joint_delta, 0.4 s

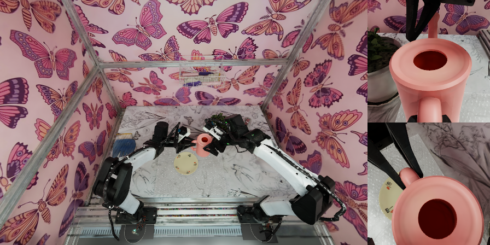R joints 31 79 73 -44 -20 -20, 287 -65 235, 34 61 -72, 85 -52 -3, 92. L joints -24 91 52 12 59 24, 303 16 204, 8 -97 -22, -100 -8 1, 18. Camera -117 60 895, 63 0 -78, -1 -100 -1

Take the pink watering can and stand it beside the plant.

R523555473590530528500 L500500500500500500482
